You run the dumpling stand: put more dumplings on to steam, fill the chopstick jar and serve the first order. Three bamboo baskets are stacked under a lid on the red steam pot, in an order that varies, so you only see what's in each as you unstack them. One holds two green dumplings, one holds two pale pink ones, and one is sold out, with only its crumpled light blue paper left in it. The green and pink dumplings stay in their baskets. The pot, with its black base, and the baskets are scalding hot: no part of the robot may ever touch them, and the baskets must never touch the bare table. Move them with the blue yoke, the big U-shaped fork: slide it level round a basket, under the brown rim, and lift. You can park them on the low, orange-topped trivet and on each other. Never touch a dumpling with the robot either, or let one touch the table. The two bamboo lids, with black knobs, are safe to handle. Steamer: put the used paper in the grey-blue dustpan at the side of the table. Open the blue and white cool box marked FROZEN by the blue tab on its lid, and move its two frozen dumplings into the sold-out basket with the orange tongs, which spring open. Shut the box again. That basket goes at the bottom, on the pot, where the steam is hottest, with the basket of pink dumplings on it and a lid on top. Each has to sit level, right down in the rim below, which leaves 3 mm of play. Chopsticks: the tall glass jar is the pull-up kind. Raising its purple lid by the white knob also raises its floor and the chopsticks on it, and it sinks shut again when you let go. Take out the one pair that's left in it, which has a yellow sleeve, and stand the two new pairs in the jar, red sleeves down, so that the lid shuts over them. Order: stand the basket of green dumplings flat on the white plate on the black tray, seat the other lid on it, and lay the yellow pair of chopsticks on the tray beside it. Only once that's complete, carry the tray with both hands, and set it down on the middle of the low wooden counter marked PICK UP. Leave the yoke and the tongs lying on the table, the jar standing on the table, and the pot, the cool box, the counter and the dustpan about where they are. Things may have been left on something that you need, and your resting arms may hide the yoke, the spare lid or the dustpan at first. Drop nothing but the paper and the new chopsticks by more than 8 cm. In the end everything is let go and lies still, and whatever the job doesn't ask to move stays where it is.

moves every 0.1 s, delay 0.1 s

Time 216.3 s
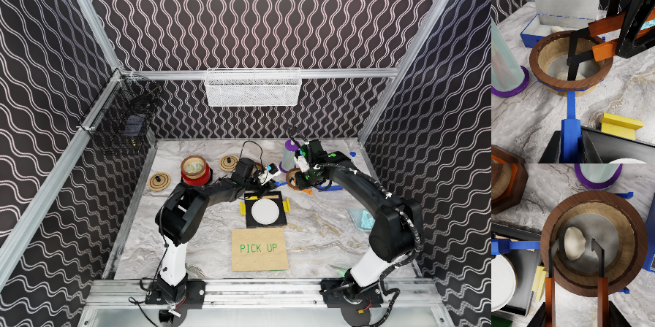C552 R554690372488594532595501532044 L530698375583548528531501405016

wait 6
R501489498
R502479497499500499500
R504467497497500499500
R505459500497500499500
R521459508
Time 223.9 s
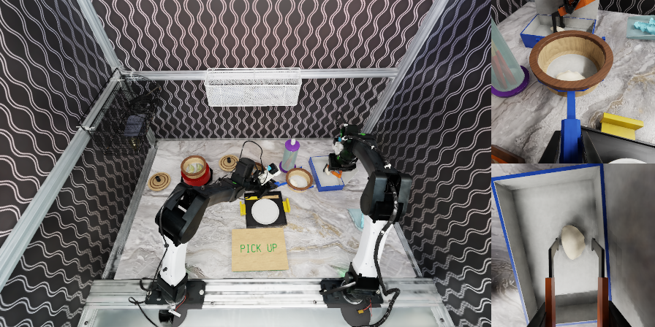C552 R597702399500597523600501496044 L530698375583548528531501405016

R500499501500500500495
hold
hold
hold
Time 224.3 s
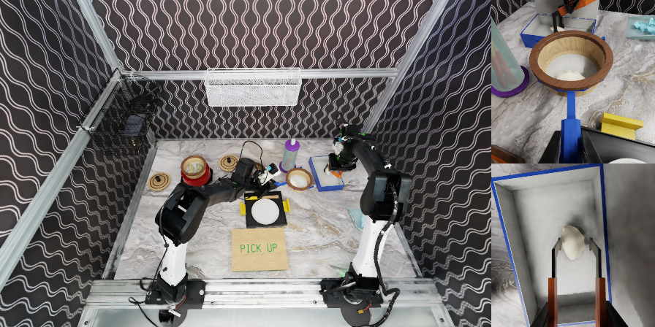C552 R597702399500597523600501496041 L530698375583548528531501405016

hold
hold
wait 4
R500501500500500500493
R500502499499500500493
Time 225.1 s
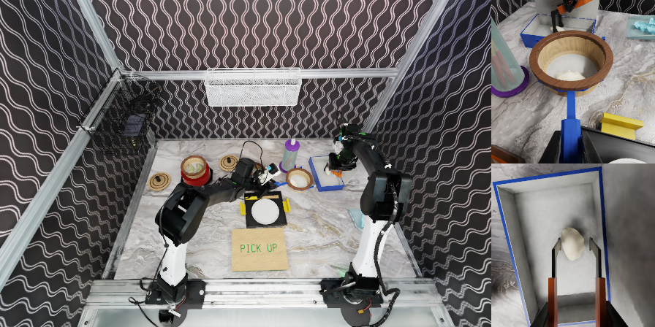C552 R597701399500597523600501496039 L530698375583548528531501405016

hold
hold
hold
hold
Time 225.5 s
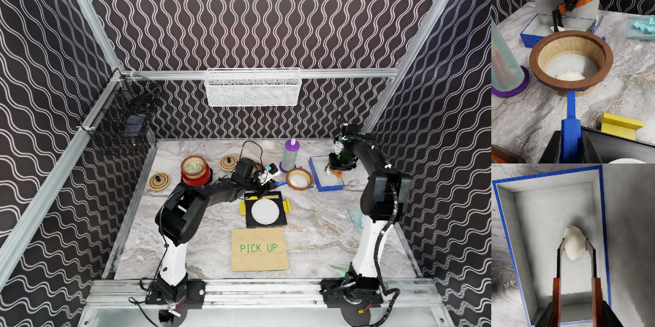C552 R597701399500597523600501496035 L530698375583548528531501405016

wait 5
R500502500500500500493
R500502500500500500493
R500502500500500500494
R500501500500500500494
R500501500500500500494
R500501500500500500504
hold
hold
hold
R500491499
R500480497499500500500
R497469496497500500500
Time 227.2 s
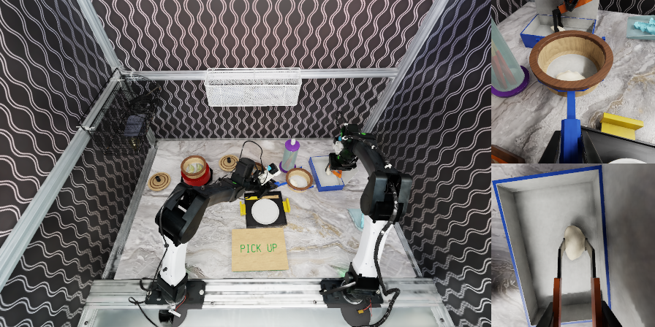C552 R597700399500597523600501496034 L530698375583548528531501405016

R494463495496500500500
R484462488496499500500
R476463480496499501500
R469465471497495501500
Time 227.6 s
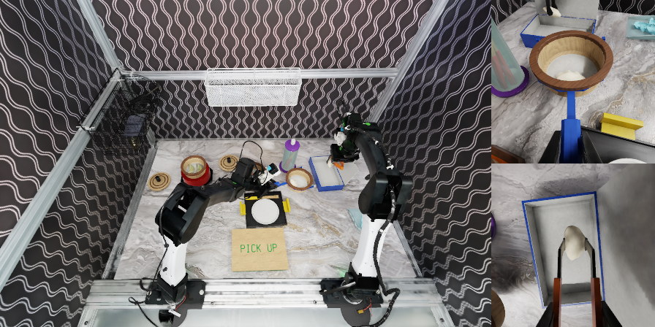C552 R595688400500597525600501497034 L530698375583548528531501405016

R467460467500492501500
R468456465503490501500
R470456463505490501500
R477467469504491501500
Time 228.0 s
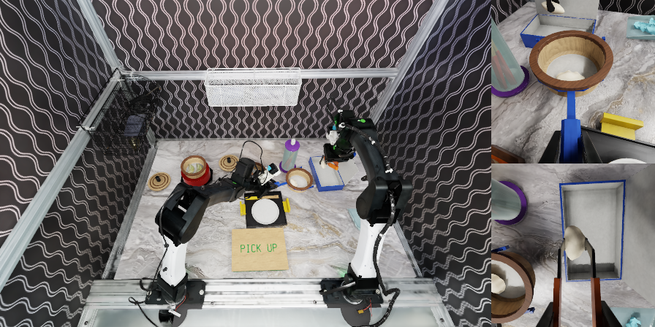C552 R584679393498597524600501505034 L530698375583548528531501405016

R475478470503490501500
R472484471502488501500
R473486473502489501500
R473485478505489501500
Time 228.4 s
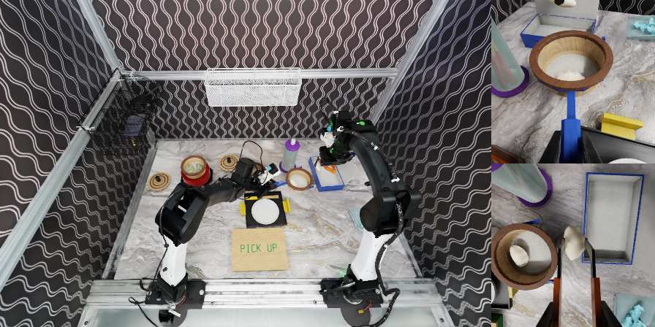C552 R575674384495597525599501515034 L530698375583548528531501405016

R476487482506490502500
R478491484505491502500
R481491489505492502500
R485491493505493502500
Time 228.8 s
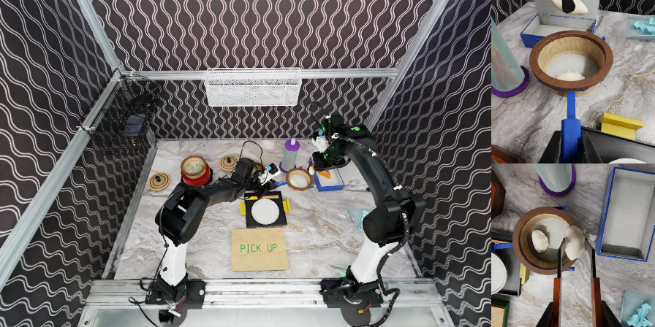C552 R568672378493596526597501524034 L530698375583548528531501405016

R489494495505495502500
R492497496505496502500
R493498497505496502500
R494498498505496502500
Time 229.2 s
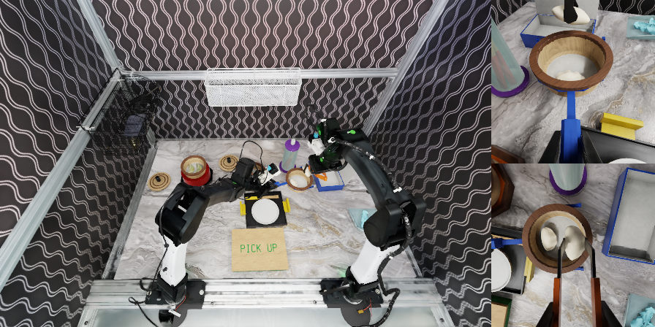C552 R565674376492596527596501527034 L530698375583548528531501405016

R494497499505496502500
R494496499505497502500
R495492499505497502500
R496489499505498502500
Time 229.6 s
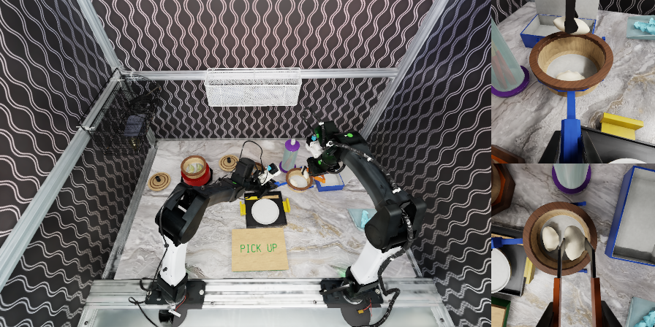C552 R563676376491596527596500529034 L530698375583548528531501405016

R498488499505498502500
R499489498504498502500
R499490498504498502500
R499491498504498502500
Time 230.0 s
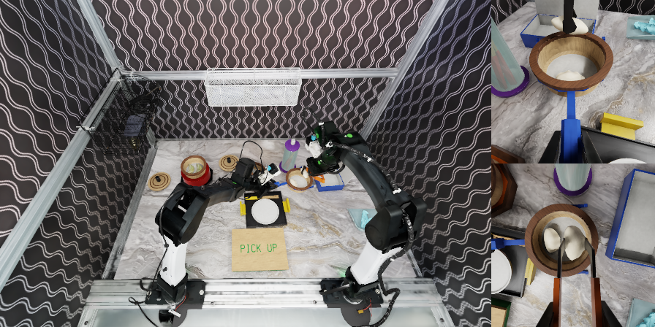C552 R563676376491596528596500529034 L530698375583548528531501405016

R499491498504498502500
R499491499503498502500
R498494500
R499499501
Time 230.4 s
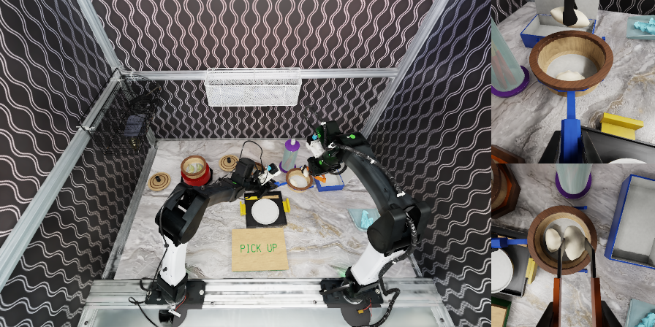C552 R563673375490595531595500530034 L530698375583548528531501405016

hold
hold
hold
hold
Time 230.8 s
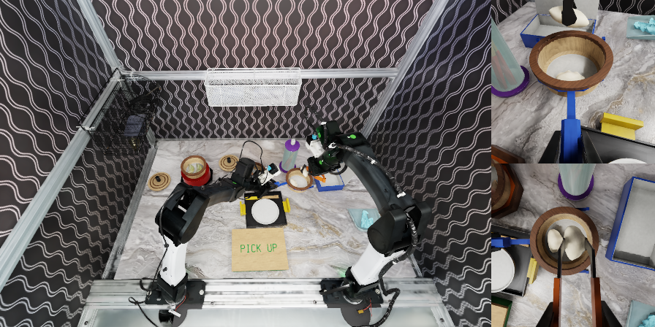C552 R563673375489594531595501531034 L530698375583548528531501405016

hold
R500504500
R499508501
R499511500
R500513500
R500512500
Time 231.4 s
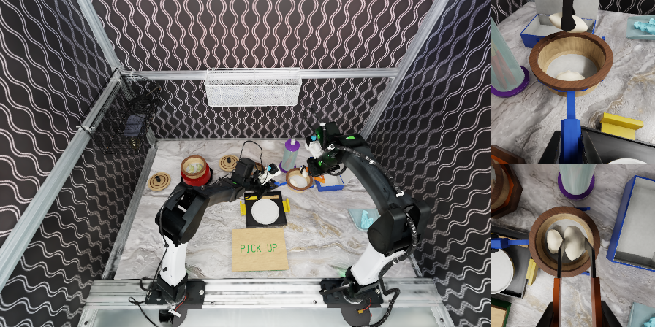C552 R563675376489595531595501531034 L530698375583548528531501405016

R500511500
R500506500
hold
R500498501
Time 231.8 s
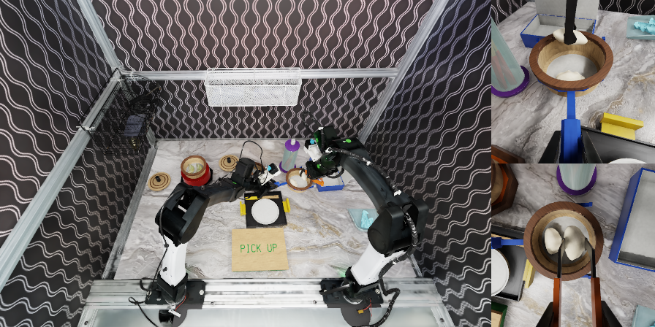C552 R563679376489595530595501531034 L530698375583548528531501405016

hold
hold
R501499498
R501505499
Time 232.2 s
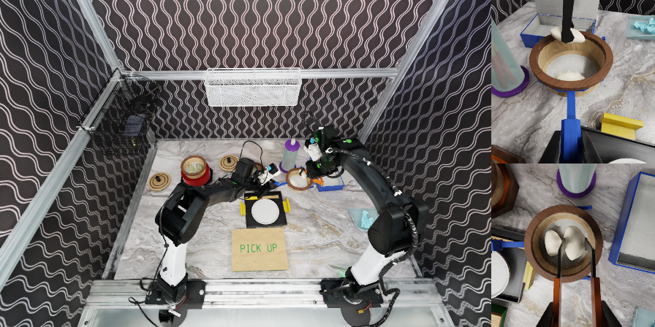C552 R562679376489594531595501531034 L530698375583548528531501405016

R500511500501501500500
R500517501
R500519503
R499517505
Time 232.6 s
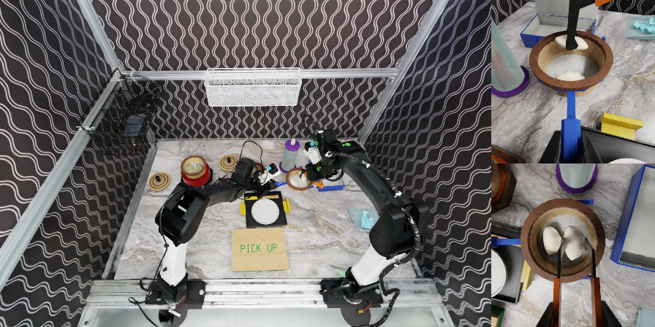C552 R563683375489595530595501532034 L530698375583548528531501405016

R499516505
R499513505
R500511504
R499505504
